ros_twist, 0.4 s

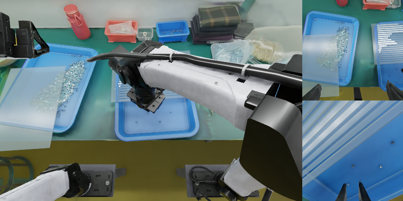R 244 16 69, 3 -3 -100, -57 -82 1, 15. L 276 275 312, 49 0 -87, 1 -100 1, 92. Camera 50 1 552, 40 0 -91, 0 -100 0

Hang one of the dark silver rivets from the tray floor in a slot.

right_twist: {linear: {x: -0.002, y: 0.001, z: -0.029}, angular: {x: 0.01, y: 0.02, z: -0.01}}
right_gripper: {position: 0.015}
left_twist: {linear: {x: 0.000, y: 0.000, z: 0.000}, angular: {x: 0.00, y: 0.00, z: 0.00}}
left_gripper: {position: 0.092}
